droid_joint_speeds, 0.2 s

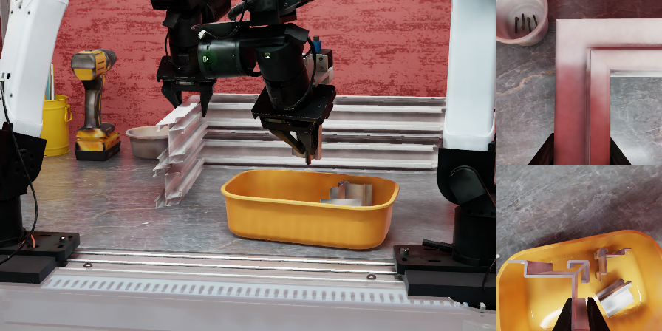R joints 76 90 64 -70 34 100, 155 -90 127, 53 -22 -82, -38 -92 1, 10. L joints -28 110 90 -47 -14 -26, 418 122 131, 45 2 -89, 1 -100 -2, 37. Camera -870 -114 351, 96 10 -24, 10 -99 0

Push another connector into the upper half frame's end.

[0.01, 0.00, 0.01, -0.01, 0.00, 0.01, 1.00, 0.00, 0.00, 0.00, 0.00, 0.00, 0.00, 1.00]
